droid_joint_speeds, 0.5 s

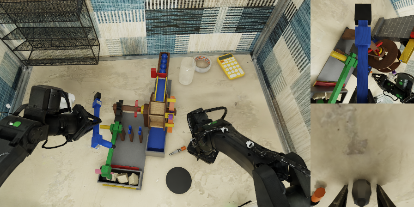R joints 20 91 49 -46 0 53, 238 -219 18, 1 0 -100, -56 -83 -1, 44. L joints -18 77 69 -47 25 -53, 307 134 211, 35 -56 -75, 33 -68 66, 14. Camera 19 -46 827, 49 -2 -87, -5 -100 -1

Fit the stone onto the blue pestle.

[0.00, 0.00, 0.00, 0.01, 0.00, 0.00, 1.00, 0.00, 0.00, 0.00, 0.00, 0.00, 0.00, 1.00]
